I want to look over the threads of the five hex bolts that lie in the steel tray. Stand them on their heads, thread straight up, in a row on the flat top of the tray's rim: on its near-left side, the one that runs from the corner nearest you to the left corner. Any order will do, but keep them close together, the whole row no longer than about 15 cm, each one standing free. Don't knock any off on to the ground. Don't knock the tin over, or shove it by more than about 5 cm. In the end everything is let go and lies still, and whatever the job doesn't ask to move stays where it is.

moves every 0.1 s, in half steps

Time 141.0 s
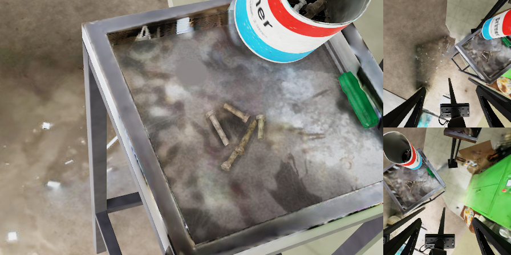C561 R592598299512588546597500475095 L460599337514589543596498473094

L506506501498496499460
L511510501494492499460
L521522502489484499460
L531532505483478498467
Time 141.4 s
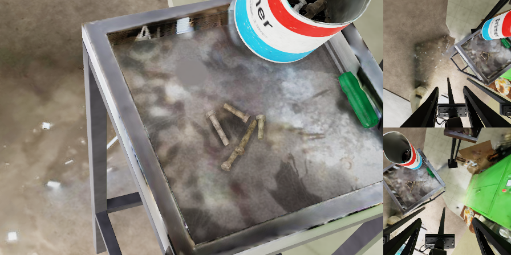C561 R592598299512588546597500475095 L462599337514589542597497475047

L546548507479466501476
L554558509476456504492
L568570512478444509500
L574576517483436512500
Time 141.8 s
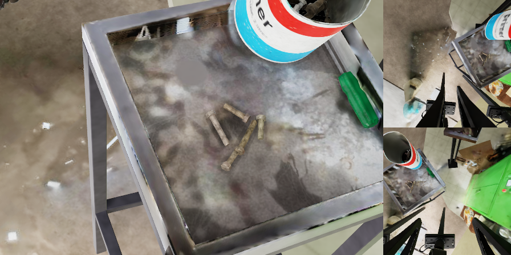C561 R592598299512588546597500475095 L473607338508594533599496488023

L583584522494432517500
L589588527503430517500
L594590531513432518500
L595590534521436517500
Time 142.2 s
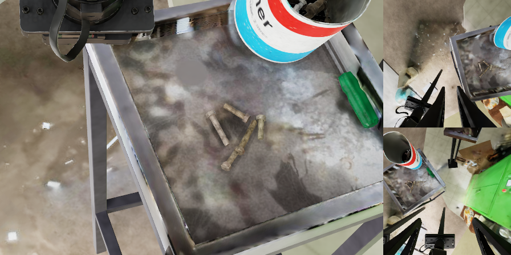C561 R592598299512588546597500475095 L494624341490595529599506515023

L592594530526444515500
L590596530528450512500
L589596524531458509500
L589596520532462507500
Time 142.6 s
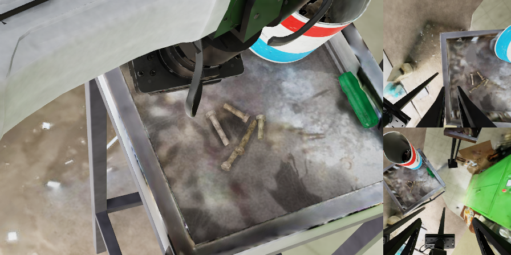C561 R592598299512588546597500475095 L512642343478591534593509534023

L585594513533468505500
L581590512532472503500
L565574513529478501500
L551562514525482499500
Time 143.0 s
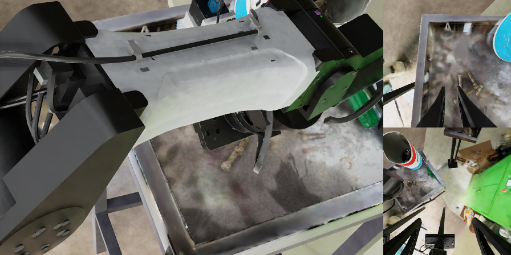C561 R592598299512588546597500475095 L526658343473587541589506545023

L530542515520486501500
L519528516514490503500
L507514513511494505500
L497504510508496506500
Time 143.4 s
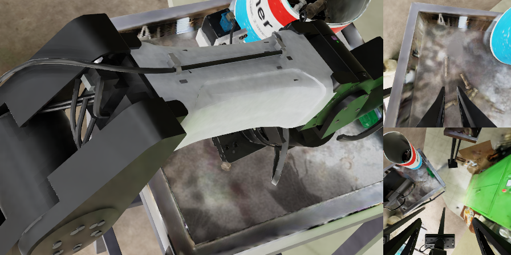C561 R592598299512588546597500475095 L530663344474585545587501549023

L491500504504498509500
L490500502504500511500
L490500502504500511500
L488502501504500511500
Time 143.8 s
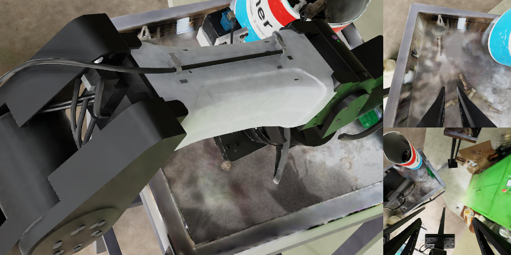C561 R592598299512588546597500475095 L531663345474585545587500549023

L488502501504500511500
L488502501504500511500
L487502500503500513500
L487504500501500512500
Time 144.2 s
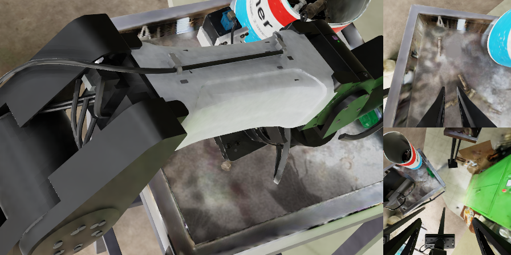C561 R592598299512588546597500475095 L531663345474585546587500549023

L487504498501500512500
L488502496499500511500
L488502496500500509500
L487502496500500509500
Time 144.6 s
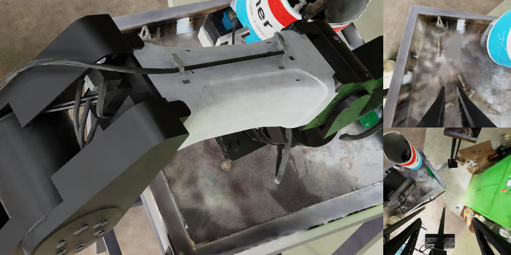C561 R592598299512588546597500475095 L531663345474585546587500550023

L487502496499500511500
L487502496499500511500
L486494497500500509500
L485486499500500509500
L478476509501500507500
L473466518502500505500
L462458530503498504500
L453448544502498501500
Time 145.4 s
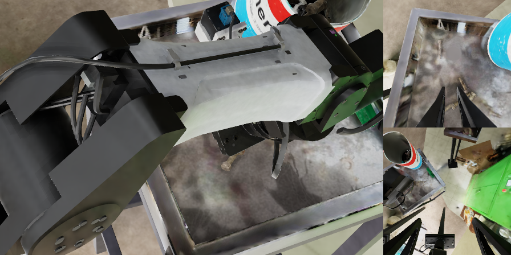C561 R592598299512588546597500475095 L529662348473585546586500550023

L443446556503496499500
L437448563
L444476553
L453504541499502502500
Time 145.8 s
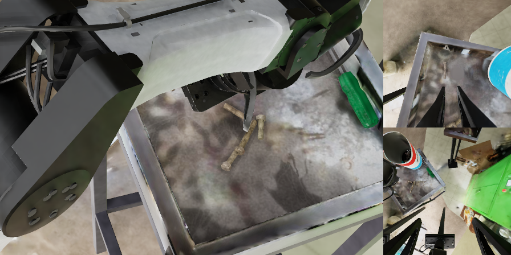C561 R592598299512588546597500475095 L520658358472584546584498554023

L468526520496504504500
L480532508496504504500
L489526499496506504500
L491520496494504504500
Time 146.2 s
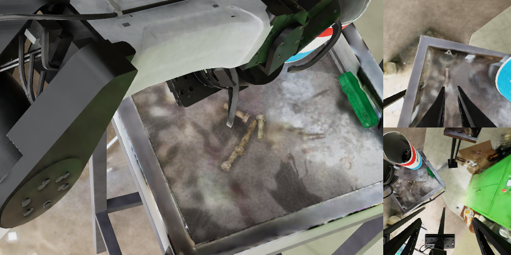C561 R592598299512588546597500475095 L517661360472584547585499553023

L493514496494504504500
L491510496494502504500
L489510495496502504500
L489510495495502506500
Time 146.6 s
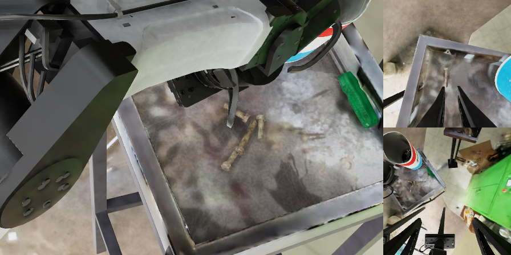C561 R592598299512588546597500475095 L518661360473584547585498553023

L489510495495502506500
L487510494495502506500
L487510494495502506500
L487510494495502506500
L487510494495502506500
L487510494495502506500
L489510495495500506500
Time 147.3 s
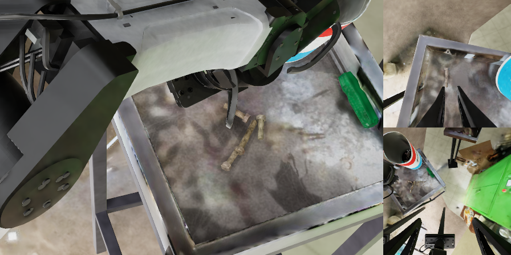C561 R592598299512588546597500475095 L518661360473584547585499552023

L491508496496500504500
L491508496
L493506496
L493506496
L493506496
L493506496
L493506496
L494506495
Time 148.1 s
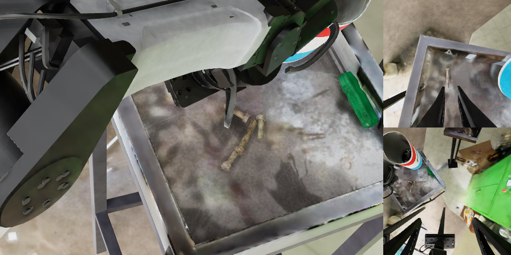C561 R592598299512588546597500475095 L517662360472584546585500552023

L496506496
L497506496
L499504497
L499504497
L499504497
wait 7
L503508504500500496500
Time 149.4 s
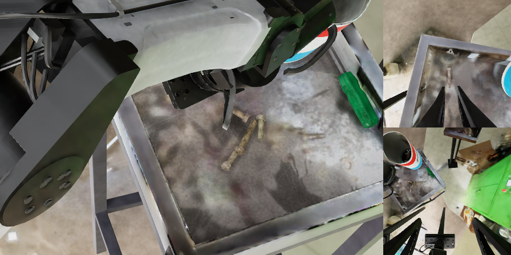C561 R592598299512588546597500475095 L516662359471584545585502552023

L506518505502500492500
L504526509502500492500
L504526513504500491500
L506522514504502491500
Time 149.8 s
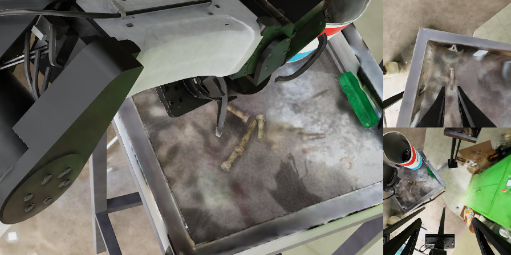C561 R592598299512588546597500475095 L515667359471585544585502552023

L505520512506502492500
L508514511506502492500
L510510512506502492500
L509500513507502495500
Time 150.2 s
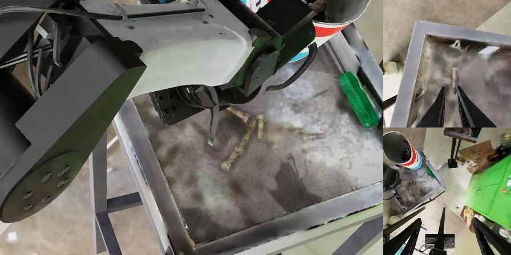C561 R592598299512588546597500475095 L514671358472586544586501552023

L504496513507500499500
L502496510505500498500
L502496510505500498500
L504496511505500498500
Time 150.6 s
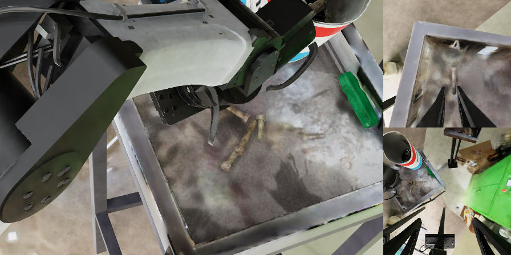C561 R592598299512588546597500475095 L514671358473586544586501551023

L502496510505500498500
L504496511505500498500
L504496511505500498500
L502496510505500498500
L502496510505500498500
L502496510505500498500
L502496510505500498500
L502496510505500498500
L502496510
L503496508
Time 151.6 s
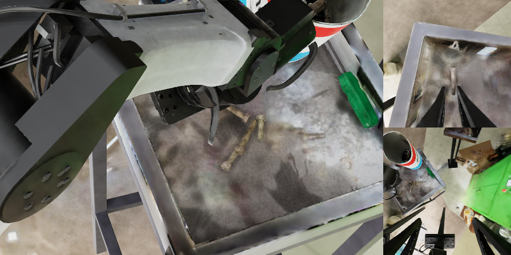C561 R592598299512588546597500475095 L514671359473585545586501551023

L503496508
L503496508
L503496508
L503496508
L502498510
L500500509
L498500508
L500500504
L498500504503500499477
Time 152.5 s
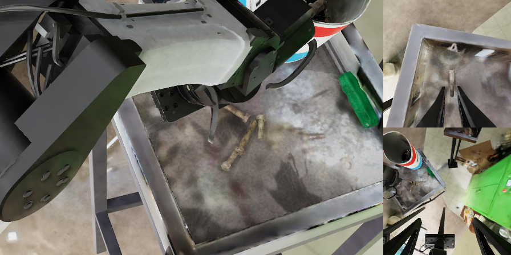C561 R592598299512588546597500475095 L515671360473585546586499551016

L499500502503500499477
L500500500501500498492
L501500498499500497495
L501500498498500499495
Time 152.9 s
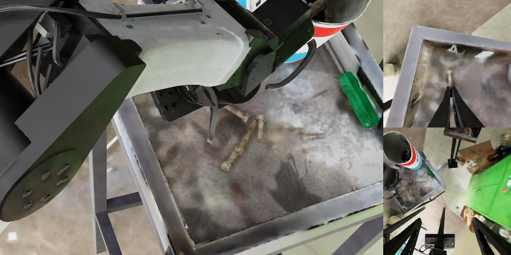C561 R592598299512588546597500475095 L514671360473584547586499551007

L501502498498500499495
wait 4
L505476503503500495495
L512450508505500489495
L508432506503498486495
L507414504500496482495
L502396501496490473495
L500388496491484464495
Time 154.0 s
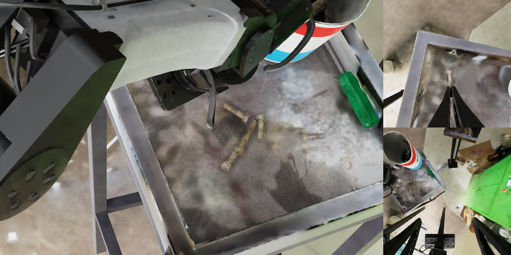C561 R592598299512588546597500475095 L514664361478587543584495554007

L494394486483476453495
L490404475475472447495
L492412462470470440495
L496414455465468436495
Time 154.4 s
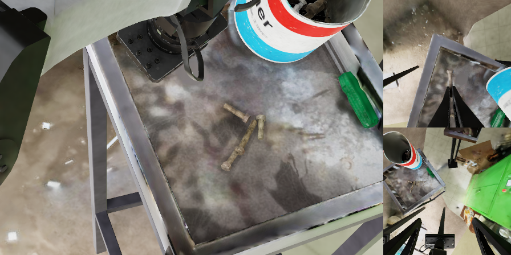C561 R592598299512588546597500475095 L510654359493595529573484567006

L505416451463466430495
L510418449462464428495
L515426447462464425495
L517434444459466426495
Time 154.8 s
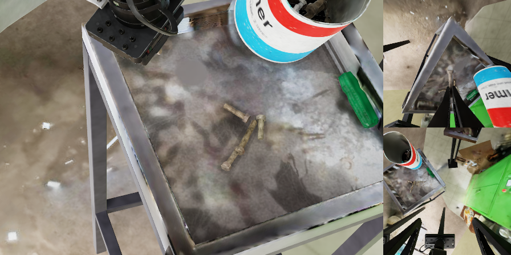C561 R592598299512588546597500475095 L508646354521597513551478583006

L518448442457466425495
L521454445457468425495
L521458450458468423495
L522456460462468420495
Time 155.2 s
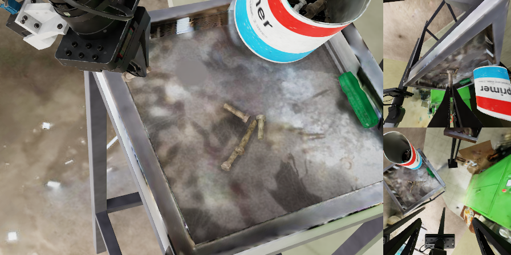C561 R592598299512588546597500475095 L506646346549587497527488596006

L521456466466470420495
L519458471468474421495
L517460479475480429495
L513464487480484436495
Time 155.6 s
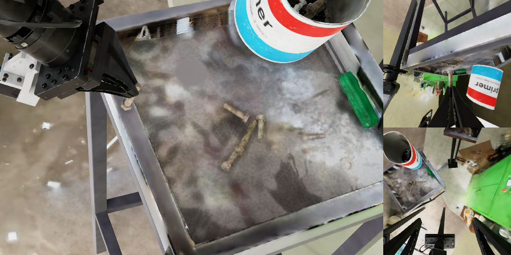C561 R592598299512588546597500475095 L505648341573567492508502600006

L513470496491490451495
L513478500496494462495
L515472505502498474495
L514472503503500481495
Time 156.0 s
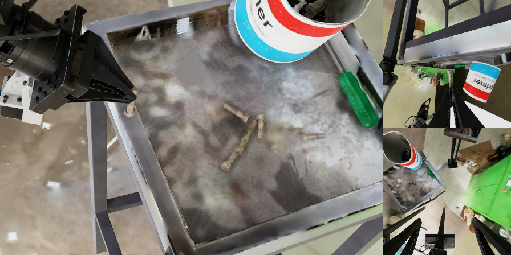C561 R592598299512588546597500475095 L505648341582557494504505600006

L513472502503500486495
L512476499502500487495
L510476498499500488495
L510476498499500488495
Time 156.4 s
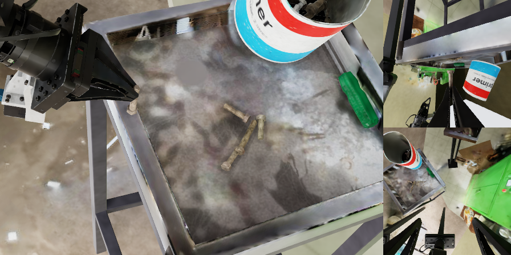C561 R592598299512588546597500475095 L505648341583555494504504600007

L509476500500500491495
L507476499500500491495
L508476497500500491495
L508476497500500491495
L508476497500500491495
L508476497500500491495
L508476497500500491495
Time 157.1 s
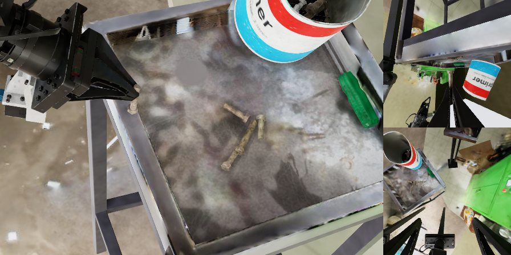C561 R592598299512588546597500475095 L505648341583555494504504600007

L507478499500500491495
L505482498501502494495
L504484500
L502486501
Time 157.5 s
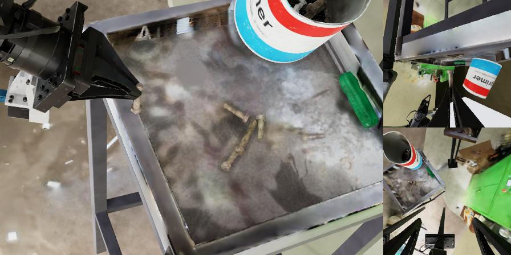C561 R592598299512588546597500475095 L506647341585552493504506600007

L502488501
L502488501
L502488501
L502488501
L502488501
L502488501
L501490503
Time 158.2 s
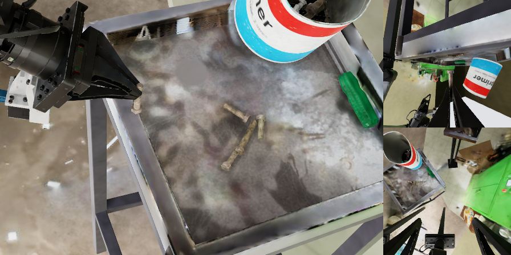C561 R592598299512588546597500475095 L506646341585552493504506600007

L501490503
L501496503
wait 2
L498514504503500499495
L497528505505500498495
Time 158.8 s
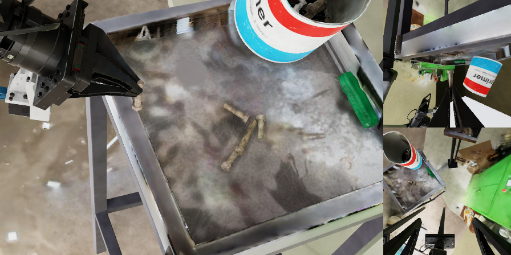C561 R592598299512588546597500475095 L506645341585552494505504600007

L495538506
L493550501
L494552499
L496556496
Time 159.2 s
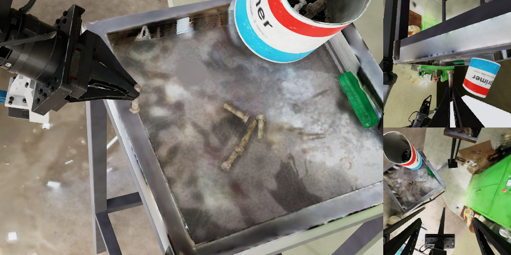C561 R592598299512588546597500475095 L505649341586551495505502600007

L497550496
L497544496
L497530496499500502495
L498520495
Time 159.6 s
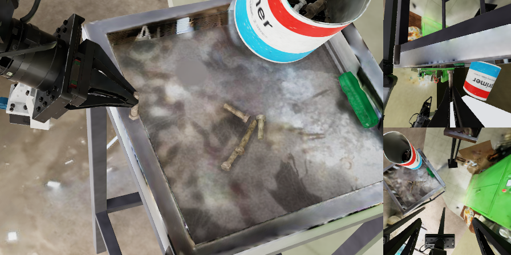C561 R592598299512588546597500475095 L505652341586551495505501600007

L498518495
L498518495
L498518495
L498518495
L497518496
L498514499
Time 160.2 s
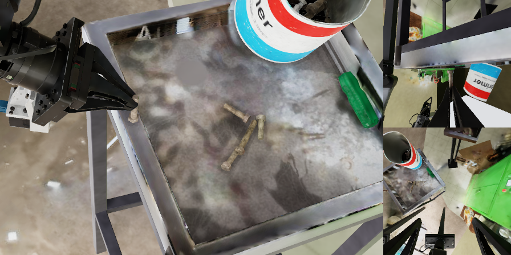C561 R592598299512588546597500475095 L505653341586551495505501600007

L498512499
L498512499
L498512499
L498512499
L498512499
L498512499
L498512499
L498510499
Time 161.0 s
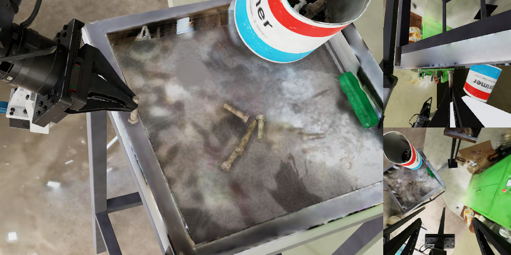C561 R592598299512588546597500475095 L505653340586551495505502600007

L498506499
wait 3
L498506499
L500510500502500501495
L500510500
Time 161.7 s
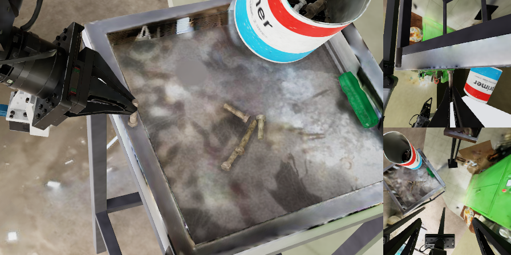C561 R592598299512588546597500475095 L505654340586551495505502600007

L499508502
L499504502
L499504502
L499504502501498503519
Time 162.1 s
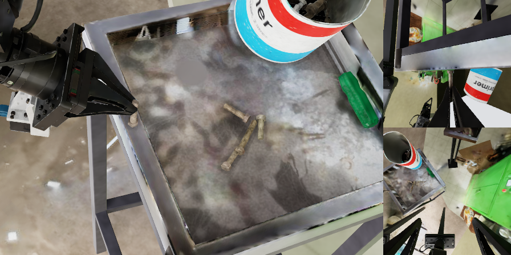C561 R592598299512588546597500475095 L505655340586551495505501600008

L499504502501498503519
L498504499501498503515
hold
hold
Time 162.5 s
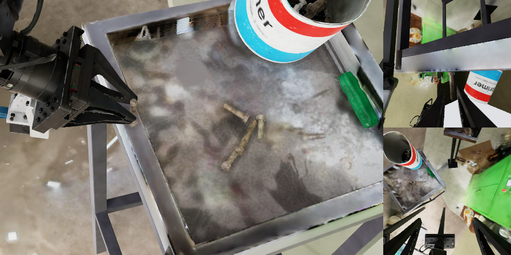C561 R592598299512588546597500475095 L505656340586551495505501600024

hold
L501498503
L501496503
L499496502
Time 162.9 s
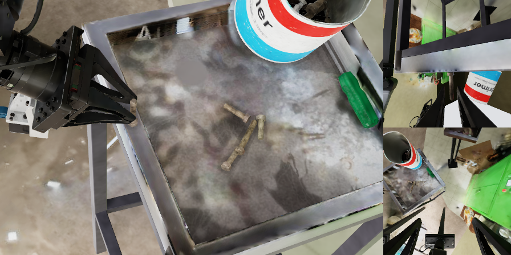C561 R592598299512588546597500475095 L505656340585552496504501600024

L500496500
L500496500
L500496500
L500496500
L500496500
L502496501
L502496501
L502496501
L500496500
L500496500
L501476503508500497500
L502456505515500496500
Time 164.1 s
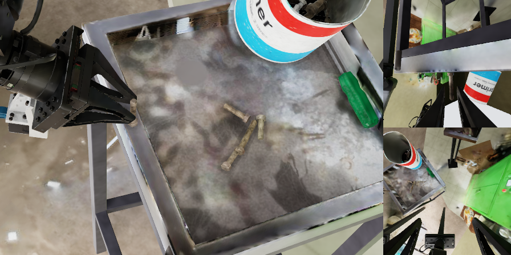C561 R592598299512588546597500475095 L505655340585552496504500600024

L502440505521500495500
L502434505522502496500
L504442506526506497500
L505450507530512497500
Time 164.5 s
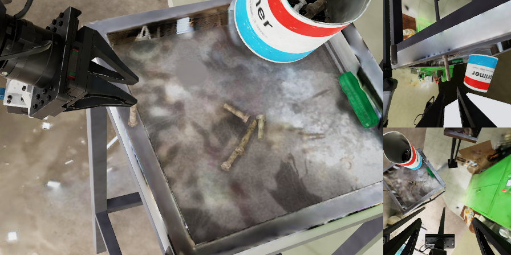C561 R592598299512588546597500475095 L505647341586550501505489599024

L509462513540522500500
L511468519550530503500
L513474522560540505500
L516484521563548507500
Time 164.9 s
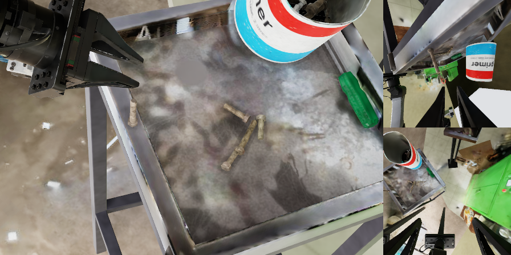C561 R592598299512588546597500475095 L506642344586551502517467593024

L519496521565552508500
L519504516565556508500
L518506513568558507500
L518504513568560507500
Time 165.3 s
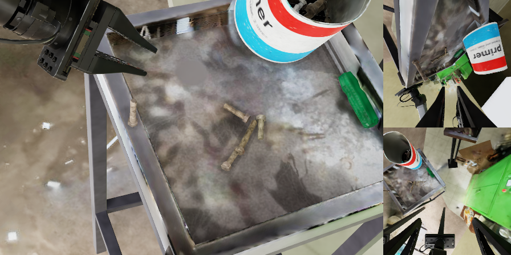C561 R592598299512588546597500475095 L509641348584554496540442571024

L518504513569562505500
L518504513570562504500
L517508511568564503500
L518510509566566502500
